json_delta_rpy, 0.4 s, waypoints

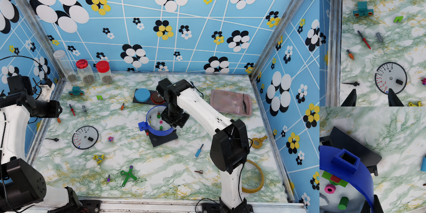R 323 -89 126, -1 -1 -100, -52 -85 1, 4. L 342 407 203, 50 0 -87, 0 -100 0, 42. Camera -93 -31 884, 56 1 -83, 2 -100 1

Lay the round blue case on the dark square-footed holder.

{"right": {"position": {"x": -0.5, "y": -0.6, "z": -13.6}, "rotation": {"roll": -0.2, "pitch": -0.3, "yaw": 0.5}, "grip": 0.00}, "left": {"grip": 0.47}}
